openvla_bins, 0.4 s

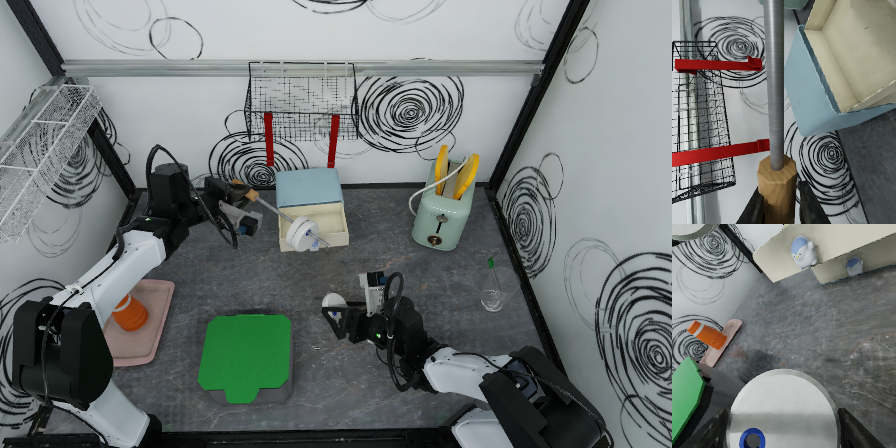R 7 190 862, -75 -24 62, 63 4 78, 74. L -204 -70 867, 61 -33 72, -24 79 56, 22. Camera 895, 1 -63 -77

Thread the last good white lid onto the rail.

127 122 117 116 116 184 171 128 128 128 128 128 128 0
